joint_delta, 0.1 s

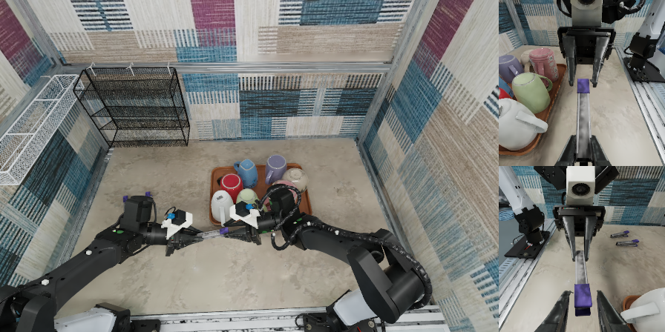R joints 32 84 39 16 -57 -25, 228 2 170, -4 97 -26, 100 4 0, 29. L joints -17 69 34 -11 59 42, 219 88 154, 9 -92 -37, -99 -10 1, 16. Camera -123 -58 883, 64 -1 -77, -3 -100 -2

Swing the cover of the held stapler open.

R511522515500493492501 L500500500500500500484
